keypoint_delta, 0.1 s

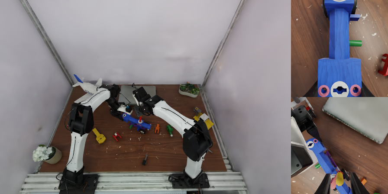R -30 723 483, -26 86 44, 86 0 51, 33. L -143 826 498, 45 86 -24, -42 -3 -91, 52. Camera 896, 0 78 63, 100 -1 0

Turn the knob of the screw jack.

R500514496501502495509502499 L500489503508502519496498493
